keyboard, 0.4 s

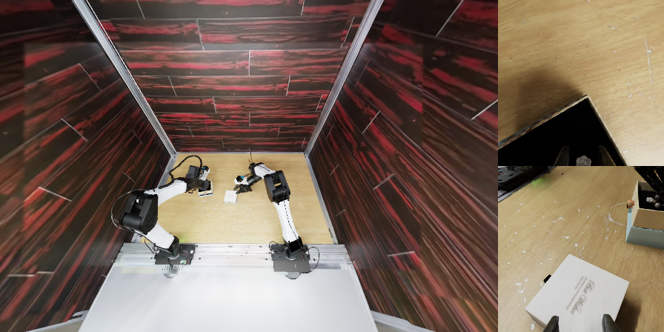R -86 820 450, -83 39 -40, -43 1 90, 33. L -291 816 501, 18 84 51, 95 0 -32, 22. Camera 893, 0 78 63, 100 1 0

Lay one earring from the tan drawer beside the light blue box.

R> x1 L> x1
